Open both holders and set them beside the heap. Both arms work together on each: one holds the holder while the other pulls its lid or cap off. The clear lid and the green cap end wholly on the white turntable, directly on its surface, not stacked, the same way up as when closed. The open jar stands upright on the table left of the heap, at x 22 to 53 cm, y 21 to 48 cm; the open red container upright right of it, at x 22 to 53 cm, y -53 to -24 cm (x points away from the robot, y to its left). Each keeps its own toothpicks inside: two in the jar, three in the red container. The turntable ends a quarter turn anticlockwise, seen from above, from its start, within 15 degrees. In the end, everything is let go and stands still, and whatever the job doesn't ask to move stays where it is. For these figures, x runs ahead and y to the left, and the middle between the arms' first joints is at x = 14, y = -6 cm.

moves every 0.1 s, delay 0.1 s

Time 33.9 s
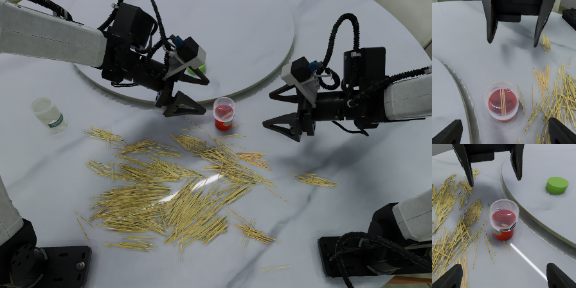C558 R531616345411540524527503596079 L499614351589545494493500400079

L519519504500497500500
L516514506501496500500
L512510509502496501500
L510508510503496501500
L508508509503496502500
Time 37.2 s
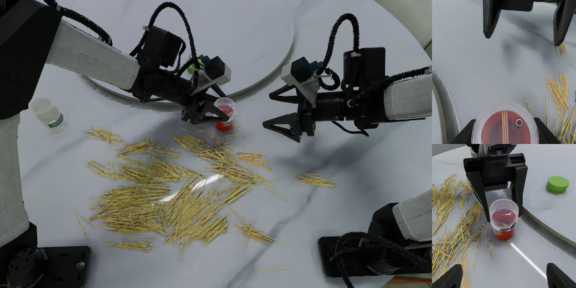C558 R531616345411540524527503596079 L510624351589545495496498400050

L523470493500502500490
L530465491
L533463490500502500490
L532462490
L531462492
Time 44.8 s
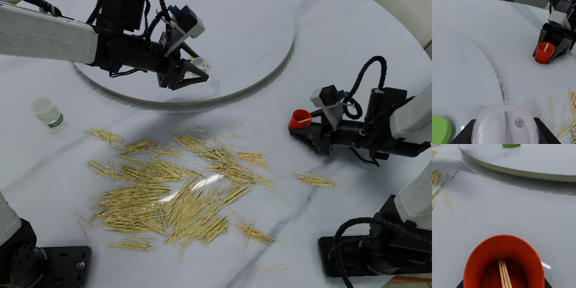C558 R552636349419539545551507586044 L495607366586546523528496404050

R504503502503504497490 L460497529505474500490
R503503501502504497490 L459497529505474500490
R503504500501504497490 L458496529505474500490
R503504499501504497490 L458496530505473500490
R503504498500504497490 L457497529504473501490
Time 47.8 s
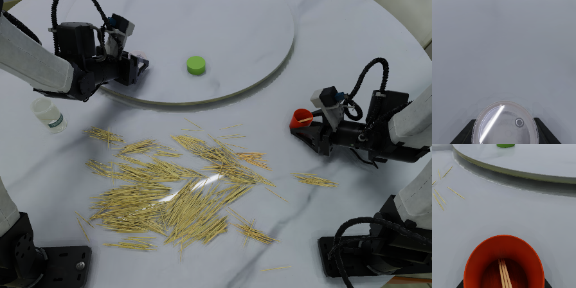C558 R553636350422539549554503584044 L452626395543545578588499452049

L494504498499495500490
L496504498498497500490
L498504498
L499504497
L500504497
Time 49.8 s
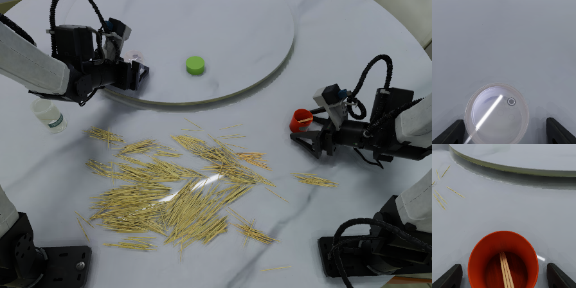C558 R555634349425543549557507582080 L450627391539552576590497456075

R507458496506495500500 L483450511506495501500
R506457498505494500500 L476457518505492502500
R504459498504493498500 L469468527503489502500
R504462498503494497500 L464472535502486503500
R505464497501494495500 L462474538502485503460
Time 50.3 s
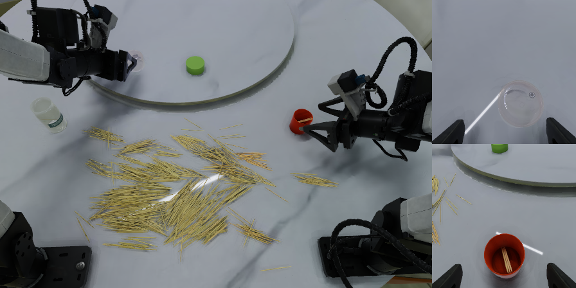C558 R559623346427548549558507581080 L442621391531558576593496465075

R506464497500495493500 L461481539501484503460
R507461497499495491500 L460492536498484503460
R508460496499495490500 L459499535496483503463
R508461496499495490500 L458498535495483502474
R507464495499495491500 L458495536496483502500
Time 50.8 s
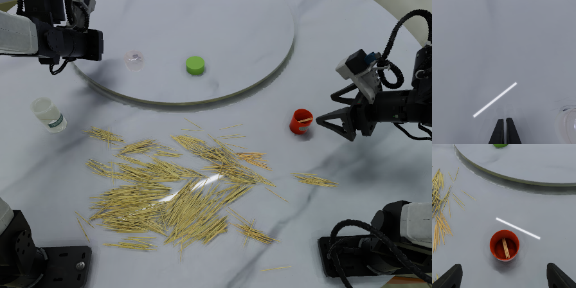C558 R562612344433561543558506581080 L427620400513565575599499484001

R504471497500495494500 L458495535497483501500
R502475499503495497500 L459497533497483501500
R499480502505496499500 L472497525499488501500
R498480506508496501500 L477501522500490501500
R498479510510496501500 L481504521501492501500
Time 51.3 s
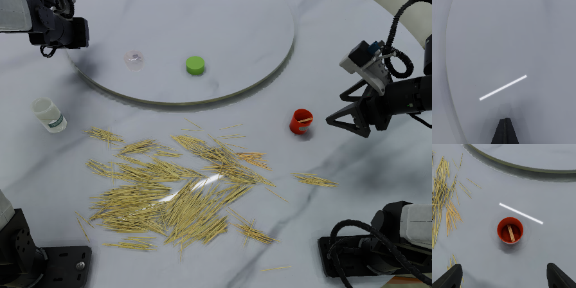C558 R565609340438570535557509581080 L413622408498573568600500503000

R498478512511496502500 L484500523503493501500
R498477513512496502500 L487501521505495501500
R498477514512496502500 L491500519506496501500
R497480512511496502500 L493499521508497501500
R496485508508497503500 L494499521508498501500
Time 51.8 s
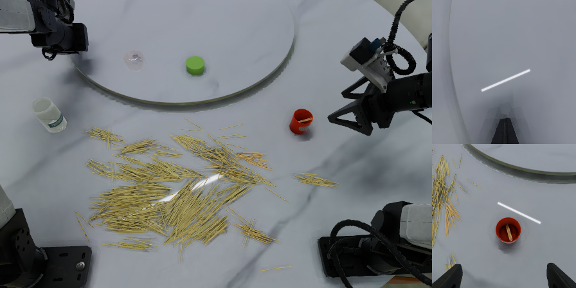C558 R565607341439570537556506582080 L409629408494578563600500509000

R496491505506498504500 L494498522509498501500
R498494504504499503500 L495501521509499501500
R499496503502499502500 L495502520508499501500
R500498503 L496505518507499500500
R500499503 L497508516506499500500
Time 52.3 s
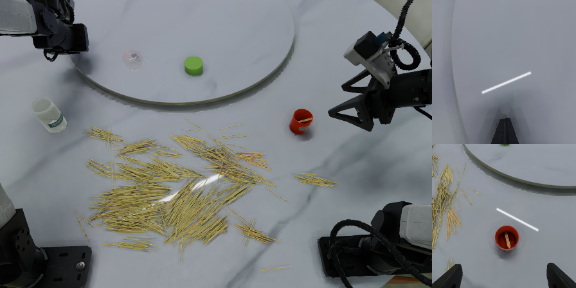C558 R564604342436566538554504584080 L409629410493576565600501510000

R500501502 L498508514505499500500
R501502501 L498509513505500500500
R501502501 L499509511504500500500
R501502501 L500509510503500500500
R501502501 L500509510
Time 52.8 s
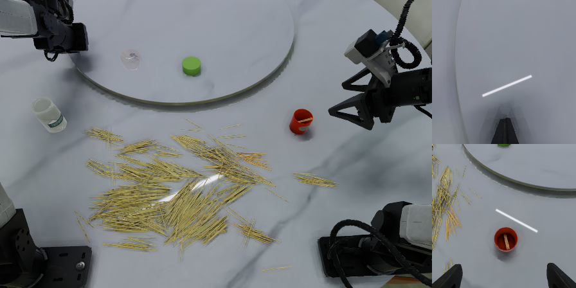C558 R564603343436566539554503584080 L408629412492574567599501511000

L500509509
R500502500 L500509508
L501509504
L502509502
L503509499
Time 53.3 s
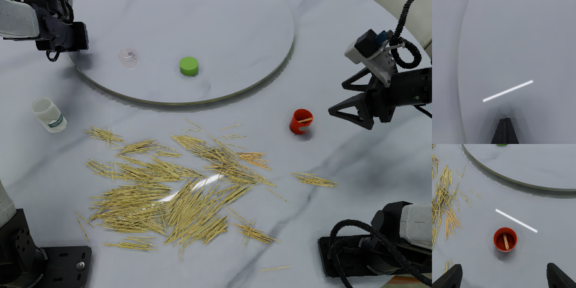C558 R564603343436566539554503584080 L407629414491571570599501511000

L503509497497501499500
L502509495497501499500
L502508495497501499500
L502508495497501499500
L502507495497501499500
L502507495497501499500
L503507495497501499500
L503507495497501499500
L504507493497501499500
L505507490497501499500
L510508483497502499500
L514508476497503499500
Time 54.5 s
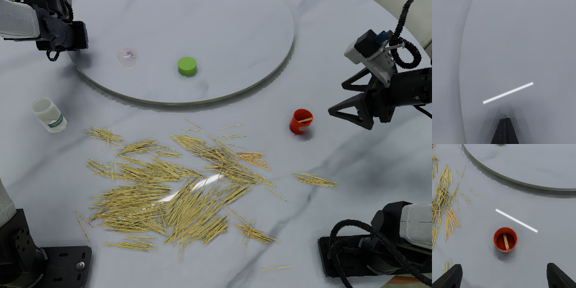C558 R564603343436566539554503584080 L406629416491569571599501512000

L523508463496505499500
L531508453494506499500
L530508457493506499500
L533508459493507499500
L535507459494508499500
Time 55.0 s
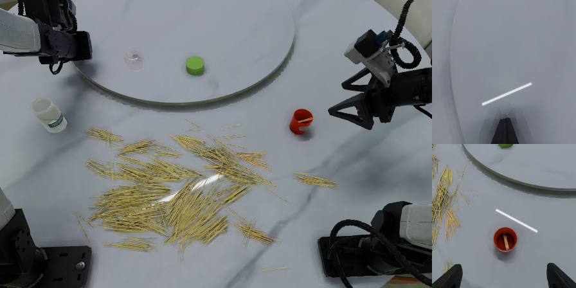C558 R564603343436566539554503584080 L412629406493568573600501509000

L532507464495507499500
L537507462495509499500
L541507462495510499500
L536507466495509499500
L540507466495510499500
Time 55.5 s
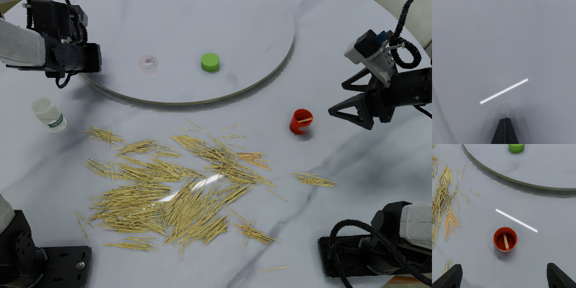C558 R564603343436566539554503584080 L422629396498569573600502502000

L544507465495511499500
L537507468495510499500
L540507468495511499500
L543507468495512499500
L536507470495511499500
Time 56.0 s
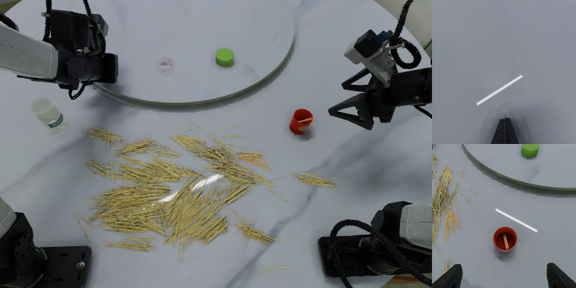C558 R564603343436566539554503584080 L435629388505569572600502491000

L539508470495512499500
L542508470495513499500
L535508472495511499500
L538508473495512500500
L541509473495512500500
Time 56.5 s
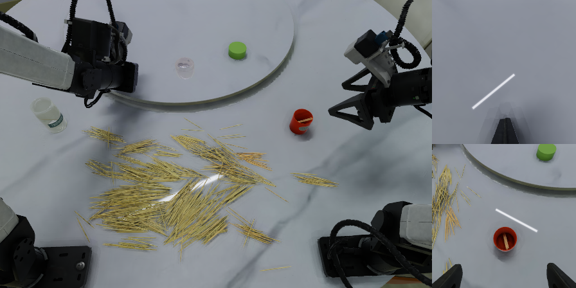C558 R564603343436566539554503584080 L450629383515568571598502478000

L534509476495510500500
L536510477495511500500
L538511479495511501500
L529511482495509501500
L528512484495508502500
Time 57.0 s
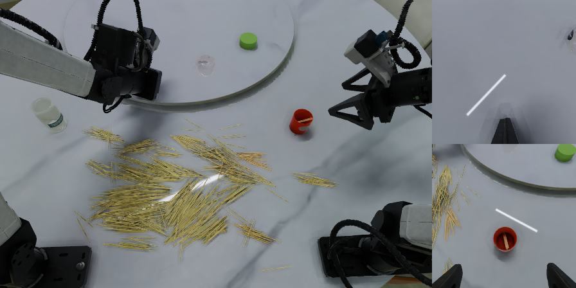C558 R564603343436566539554503584080 L466629378526568569593501464000

L527512485494508502500
L527513487494507503500
L528513488494507503500
L529514490494507504500
L529514491494507504500
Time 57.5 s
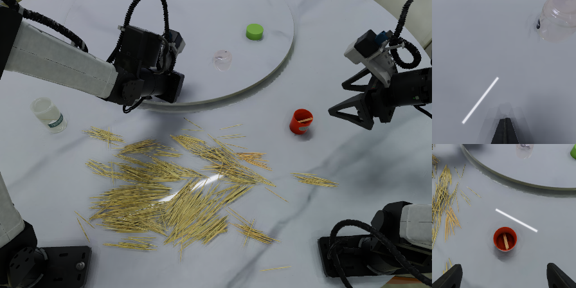C558 R564603343436566539554503584080 L480629377534567566589500454000

L528514493494506504500
L526515494493505504500
L524515495493505505500
L522515496493504506500
L521515497493504506500
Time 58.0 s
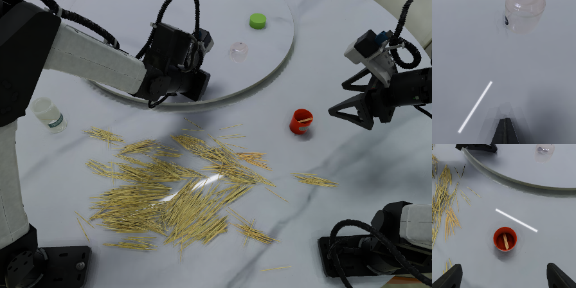C558 R564603343436566539554503584080 L496629379542566563584499445000

L521515498493504506500
L522515499493503506500
L522515501494503506500
L522515502494503506500
L522515503494503506500
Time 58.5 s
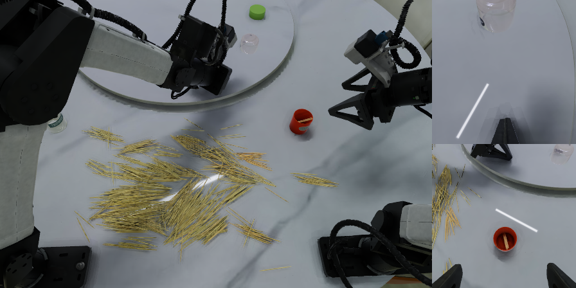C558 R564603343436566539554503584080 L509629384545566560580499441000

L520513503494502506500
L519512503494502506500
L513511500494501506500
L509510498494501506500
L502504494494501506540
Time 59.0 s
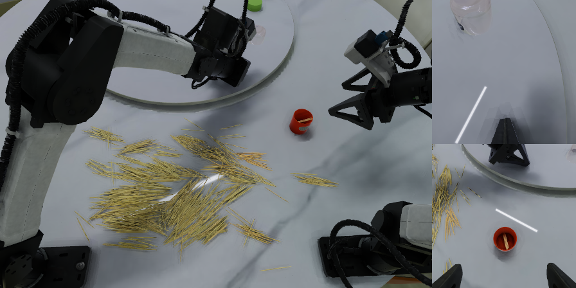C558 R564603343436566539554503584080 L519629390547566559579499438000

L498498492495500505540
L494485491499500502540
L490472494504498499540
L486462494508498495533
L484451498513497492514
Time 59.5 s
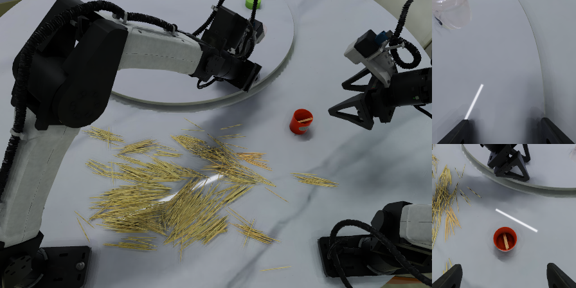C558 R564603343436566539554503584080 L523628386549568555576498435072

L489446504515496490500
L494443509516496488500
L499444513515496489500
L501444515514497489500
L503444516514497490500
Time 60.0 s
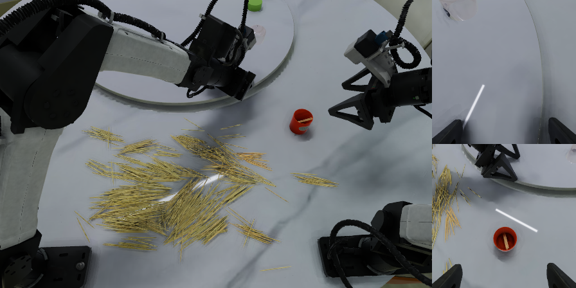C558 R564603343436566539554503584080 L518629382549567556576499435079

L503444516514497490500
L503444516513497490500
L503444515513497490500
L503444515513498490500
L505445516513498491500
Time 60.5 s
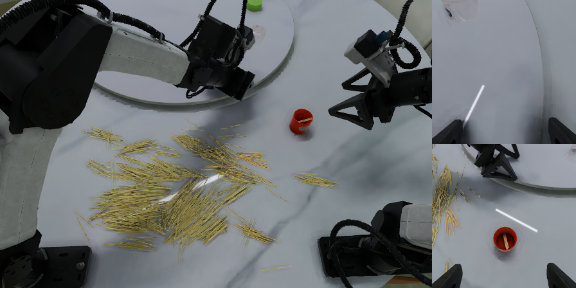C558 R564603343436566539554503584080 L518628382549566557577499436079

L506450515512499491500
L507464511509499494500
L505480507506500496500
L504492504503500498500
L503497502
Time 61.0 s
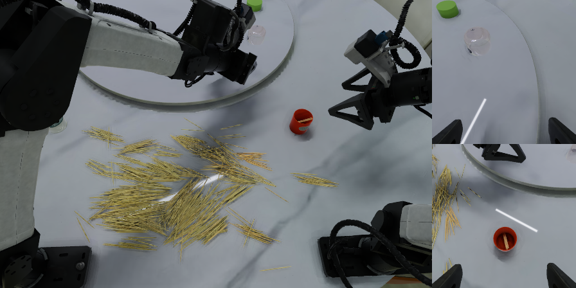C558 R564603343436566539554503584080 L519615385552556564578499437079

L503498501
L502499500
hold
hold
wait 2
L501502499
